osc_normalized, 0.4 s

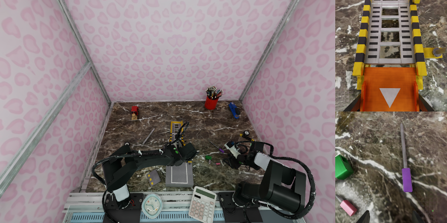R 223 -302 21, 43 46 -78, 62 -78 -12, 54. L 235 15 72, 54 -3 -84, -7 -100 0, 65. Camera -122 59 876, 65 1 -76, -1 -100 -2

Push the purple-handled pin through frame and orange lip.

[0.028, -0.002, 0.022, 0.008, -0.059, 0.009, -0.20, 0.000, 0.000, 0.000, 0.000, 0.000, 0.000, -0.14]
